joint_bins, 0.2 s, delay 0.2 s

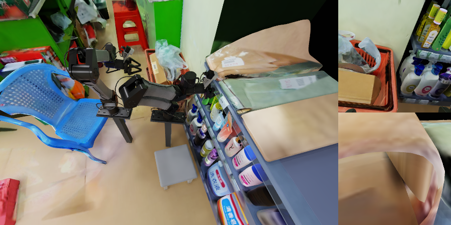R joints -60 38 4 37 23 -1, 85 -441 199, 12 -99 3, -99 -12 0, 42. L joints 6 72 39 -32 73 50, 244 40 165, 23 -93 -28, -92 -30 26, 76. Camera -498 -226 786, 56 6 -83, 10 -99 0

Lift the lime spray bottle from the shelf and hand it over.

127 135 128 132 128 128 116 128 128 128 128 128 128 211
